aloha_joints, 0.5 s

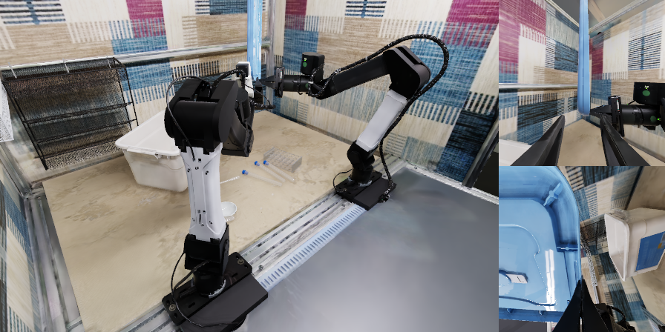R joints 5 71 41 32 -37 108, 378 -168 308, 74 67 1, -20 23 -95, 1. L joints -52 96 47 75 -5 1, 302 -61 343, 62 -66 42, -74 -68 3, 49. Camera -327 460 564, 65 -54 -54, -64 -77 0
[-0.911, 1.676, 0.815, 1.314, -0.090, 0.024, 0.52, 0.089, 1.246, 0.718, 0.564, -0.645, 1.890, 0.01]

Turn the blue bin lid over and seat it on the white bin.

[-0.910, 1.765, 0.987, 1.243, -0.099, 0.023, 0.53, 0.089, 1.246, 0.720, 0.555, -0.643, 1.893, 0.00]
